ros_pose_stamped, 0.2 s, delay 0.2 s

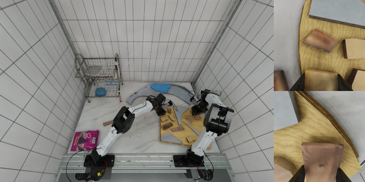R 331 -448 51, -3 0 -100, 27 -96 -1, 45. L 354 -177 43, 13 -55 -82, -96 -27 2, 52. Camera -115 49 892, 64 0 -77, 0 -100 0
right_pose: {position: {x: 0.3310, y: -0.4480, z: 0.0509}, orientation: {x: -0.990, y: -0.138, z: 0.016, w: 0.000}}
right_gripper: {position: 0.0448}
left_pose: {position: {x: 0.3542, y: -0.1767, z: 0.0430}, orientation: {x: 0.763, y: -0.575, z: 0.228, w: 0.188}}
left_gripper: {position: 0.0516}

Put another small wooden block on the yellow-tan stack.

right_pose: {position: {x: 0.3375, y: -0.4504, z: 0.0462}, orientation: {x: -0.989, y: -0.145, z: -0.003, w: 0.002}}
right_gripper: {position: 0.0000}
left_pose: {position: {x: 0.3615, y: -0.1868, z: 0.0465}, orientation: {x: 0.755, y: -0.568, z: 0.262, w: 0.196}}
left_gripper: {position: 0.0106}
